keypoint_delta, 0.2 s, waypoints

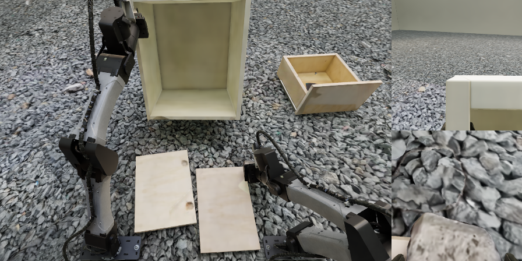R 221 793 362, -8 80 60, 99 -1 13, 78. L -204 345 700, 0 -8 100, 100 -1 0, 13. Camera 828, -2 82 57, 100 2 0

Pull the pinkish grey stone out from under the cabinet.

R524476504504475531496478524 L500501501488502500514502500
